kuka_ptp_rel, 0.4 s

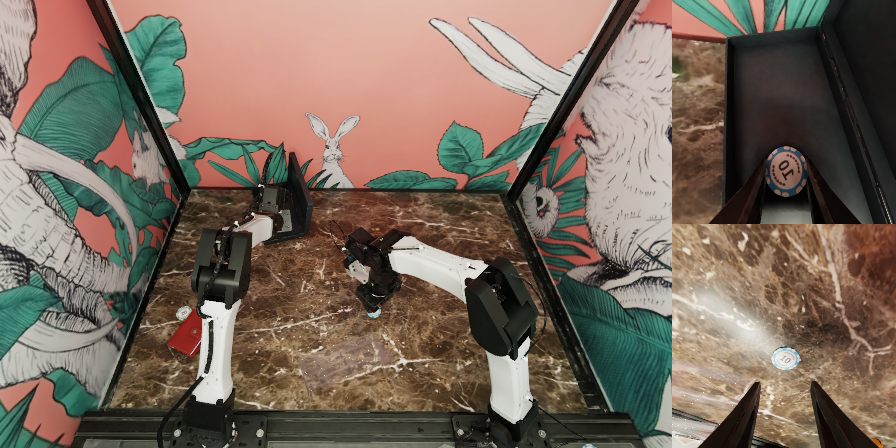R joints 42 117 90 -63 0 0, 288 -50 56, 0 0 -100, 66 -75 0, 52. L joints -8 136 98 -11 -10 -13, 593 248 18, 66 9 -75, 15 -99 2, 39. Camera -124 67 878, 64 -1 -77, 0 -100 2

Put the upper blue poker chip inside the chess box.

R: PTP_REL {A1 -0.04, A2 -0.22, A3 -0.14, A4 -0.05, A5 -0.01, A6 -0.03}
R: GRIP(51.5)
L: PTP_REL {A1 -0.03, A2 -0.02, A3 -0.07, A4 0.13, A5 -0.04, A6 0.03}
L: GRIP(35.3)
